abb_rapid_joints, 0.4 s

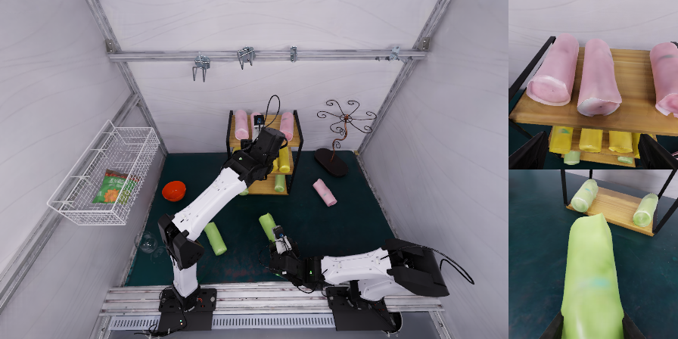R joints 80 81 32 2 50 35, 184 -24 102, 84 29 -47, 36 -93 7, 40. L joints -45 106 119 -43 -44 -23, 424 42 398, 94 4 -35, 5 -100 2, 79. Camera -133 60 892, 65 0 -76, -1 -100 -1
T_ROB_R: MoveAbsJ [79.6,81.4,32.0,2.1,49.9,35.0], vmax, fine, tool0;
T_ROB_R: g_MoveTo 40.4;
T_ROB_L: MoveAbsJ [-45.2,105.8,119.1,-42.8,-43.5,-23.1], vmax, fine, tool0;
T_ROB_L: g_MoveTo 78.8;

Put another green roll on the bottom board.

T_ROB_R: MoveAbsJ [71.5,98.4,42.8,12.2,58.8,37.2], vmax, fine, tool0;
T_ROB_R: g_MoveTo 0.0;
T_ROB_L: MoveAbsJ [-48.0,101.4,115.4,-46.4,-44.9,-25.4], vmax, fine, tool0;
T_ROB_L: g_MoveTo 79.8;
